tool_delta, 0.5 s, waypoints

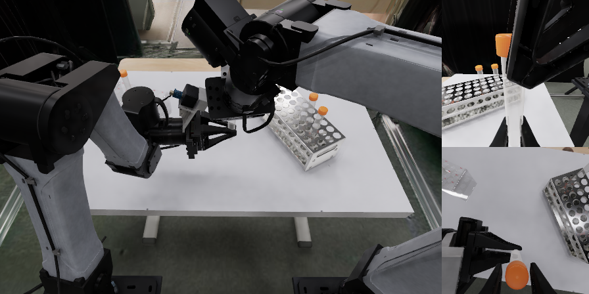R 26 353 349, -8 84 53, 99 -1 15, 33. L 23 427 356, 100 0 4, 4 2 -100, 14. Camera 567, 1 81 59, 100 -1 0

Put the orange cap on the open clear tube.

R509495491531505457501 L496499500501499497486
